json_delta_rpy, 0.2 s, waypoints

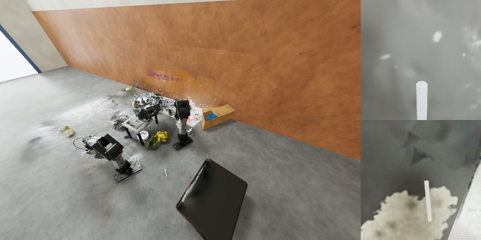R 277 -367 69, 13 -2 -99, 61 -79 10, 20. L 205 382 68, 17 7 -98, 86 -50 12, 5. Camera -491 77 903, 61 -38 -69, -52 -85 0

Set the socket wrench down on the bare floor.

{"right": {"position": {"x": 16.4, "y": -6.0, "z": 4.2}, "rotation": {"roll": -2.8, "pitch": -1.1, "yaw": 1.5}, "grip": 0.21}, "left": {"position": {"x": -1.3, "y": 11.9, "z": -5.6}, "rotation": {"roll": 0.8, "pitch": 1.2, "yaw": 3.1}, "grip": 0.00}}
